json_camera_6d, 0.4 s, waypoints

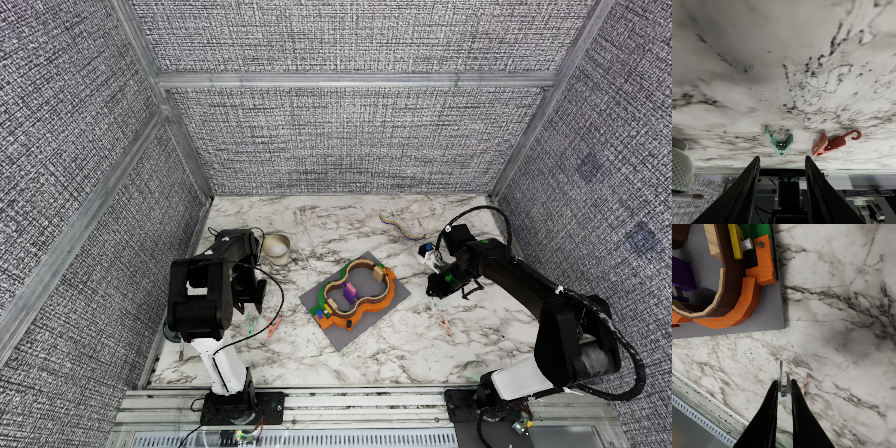R 276 195 864, -28 55 79, 85 -24 47, 12. L -247 250 873, 0 87 50, 100 -1 1, 45. Camera 880, 0 -64 -77
{"right": {"position": [0.276, 0.195, 0.864], "rotation": [-0.452, -0.800, 0.395, 0.846, -0.244, 0.474], "gripper": 0.012}, "left": {"position": [-0.247, 0.250, 0.873], "rotation": [-0.010, -0.499, 0.866, 1.000, -0.007, 0.007], "gripper": 0.045}}

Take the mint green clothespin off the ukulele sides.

{"right": {"position": [0.342, 0.238, 0.863], "rotation": [-0.326, -0.601, 0.729, 0.945, -0.196, 0.261], "gripper": 0.001}, "left": {"position": [-0.247, 0.250, 0.873], "rotation": [-0.010, -0.493, 0.870, 1.000, -0.007, 0.007], "gripper": 0.046}}
